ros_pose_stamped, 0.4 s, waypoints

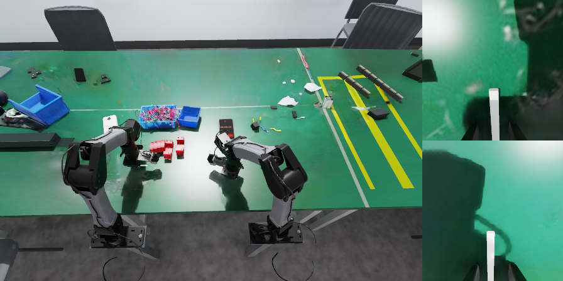R 254 -151 14, -1 -2 -100, 90 -45 0, 29. L 317 279 14, -3 1 -100, -100 9 3, 30. Camera -164 -46 989, 52 -2 -85, -3 -100 0
right_pose: {position: {x: 0.2543, y: -0.1515, z: 0.0135}, orientation: {x: 0.850, y: 0.526, z: -0.011, w: 0.005}}
right_gripper: {position: 0.0292}
left_pose: {position: {x: 0.3166, y: 0.2790, z: 0.0135}, orientation: {x: 0.675, y: -0.737, z: -0.012, w: 0.009}}
left_gripper: {position: 0.0298}

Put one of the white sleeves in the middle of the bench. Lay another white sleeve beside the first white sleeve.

right_pose: {position: {x: 0.2501, y: -0.1537, z: 0.0085}, orientation: {x: 0.854, y: 0.519, z: -0.021, w: 0.003}}
right_gripper: {position: 0.0203}
left_pose: {position: {x: 0.3164, y: 0.2801, z: 0.0104}, orientation: {x: 0.685, y: -0.728, z: -0.016, w: 0.011}}
left_gripper: {position: 0.0206}
